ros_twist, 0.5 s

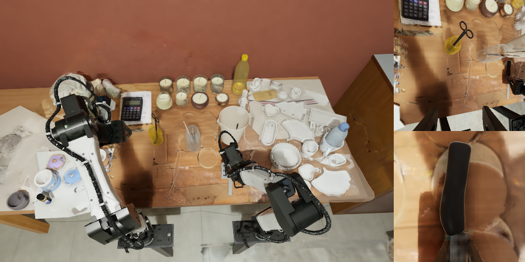R 255 -135 14, 42 -2 -91, -5 -100 0, 19. L 274 256 325, 48 -28 -83, -4 -95 30, 49. Camera -139 13 1000, 52 0 -85, -4 -100 -2

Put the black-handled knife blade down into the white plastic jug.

right_twist: {linear: {x: -0.016, y: 0.018, z: 0.084}, angular: {x: -0.03, y: -0.01, z: 0.15}}
right_gripper: {position: 0.000}
left_twist: {linear: {x: 0.000, y: 0.000, z: 0.000}, angular: {x: 0.00, y: 0.00, z: 0.00}}
left_gripper: {position: 0.050}
